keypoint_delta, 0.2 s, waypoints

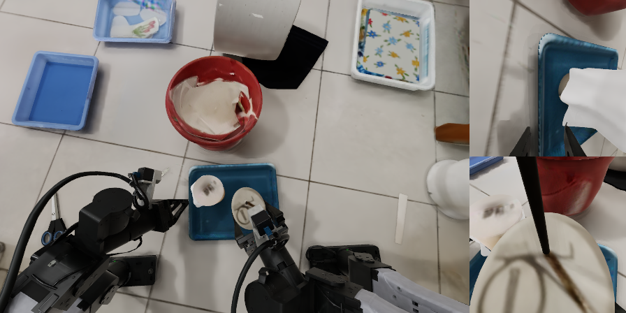R 45 461 -46, -40 50 76, 89 4 45, 74. L -138 500 -33, 58 76 31, 79 -62 4, 32. Camera 557, 2 98 19, 100 -2 0

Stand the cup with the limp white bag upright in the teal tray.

R509515497512506506505496501 L500500500496502500504497500
